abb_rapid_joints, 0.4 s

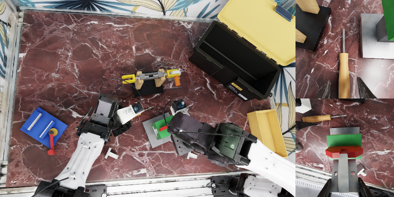R joints 60 97 96 -80 7 40, 192 -24 199, 16 8 -98, 31 -95 -3, 40. L joints -19 86 37 -10 28 39, 279 125 44, 26 -59 -76, -91 -40 0, 44. Camera 153 197 857, 23 -18 -96, -4 -98 17
T_ROB_R: MoveAbsJ [59.6,97.2,96.4,-79.7,6.9,40.4], vmax, fine, tool0;
T_ROB_R: g_MoveTo 40.1;
T_ROB_L: MoveAbsJ [-18.8,86.4,37.3,-9.9,27.9,38.8], vmax, fine, tool0;
T_ROB_L: g_MoveTo 43.7;

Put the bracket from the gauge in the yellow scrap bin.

T_ROB_R: MoveAbsJ [59.7,96.7,93.1,-76.8,7.0,40.0], vmax, fine, tool0;
T_ROB_R: g_MoveTo 0.0;
T_ROB_L: g_MoveTo 43.9;
